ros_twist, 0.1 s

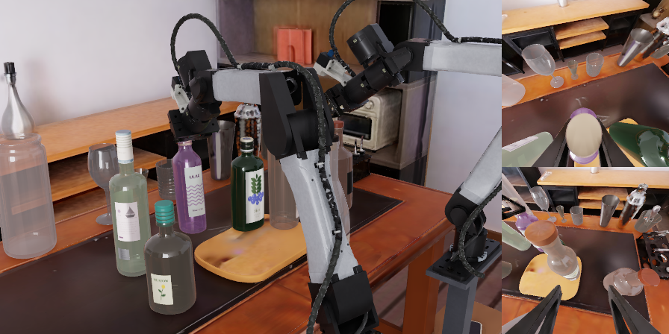R 349 -178 285, 77 12 -62, 14 -99 -1, 63. L 553 74 241, 73 -25 -64, -32 -95 1, 32. Camera -349 820 594, 64 -69 -34, -73 -68 -1

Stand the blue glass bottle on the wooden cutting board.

right_twist: {linear: {x: -0.022, y: -0.086, z: -0.025}, angular: {x: -0.01, y: 0.01, z: -0.24}}
right_gripper: {position: 0.068}
left_twist: {linear: {x: -0.181, y: 0.016, z: 0.100}, angular: {x: -0.03, y: -0.14, z: -0.30}}
left_gripper: {position: 0.000}
